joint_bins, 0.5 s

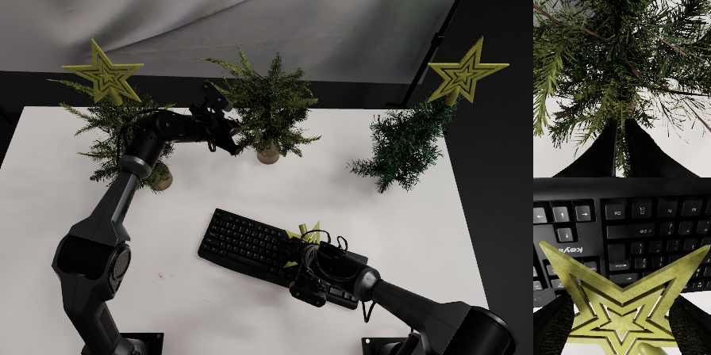R joints 49 88 -46 -18 40 -99, 225 -109 108, 28 2 -96, 34 93 12, 70. L joints -15 114 -103 -34 50 48, 498 75 263, 50 -55 -67, -75 -67 0, 5. Camera 1 -4 978, 45 0 -89, 1 -100 1

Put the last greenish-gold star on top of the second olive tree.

118 125 108 137 131 175 73 128 128 128 128 128 128 0
